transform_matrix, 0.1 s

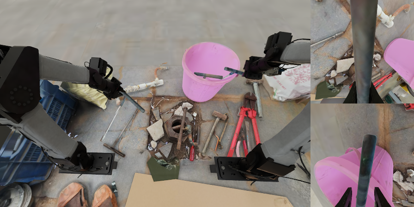R 457 -431 342, 47 -8 -88, -86 16 -48, 36. L 356 225 297, 29 -38 -88, 67 -58 46, 18. Camera -13 10 863, 47 5 -88, 3 -100 -4
right matrix: -0.175 -0.863 0.474 0.457 -0.985 0.158 -0.076 -0.431 -0.009 -0.480 -0.877 0.342; gripper: 0.036
left matrix: 0.683 0.672 0.287 0.356 0.726 -0.576 -0.376 0.225 -0.088 0.465 -0.881 0.297; gripper: 0.018

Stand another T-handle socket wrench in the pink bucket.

right matrix: 0.031 -0.864 0.503 0.440 -0.993 -0.086 -0.086 -0.385 0.118 -0.496 -0.860 0.404; gripper: 0.047
left matrix: 0.761 0.506 0.405 0.379 0.643 -0.504 -0.577 0.169 -0.088 0.700 -0.709 0.390; gripper: 0.000
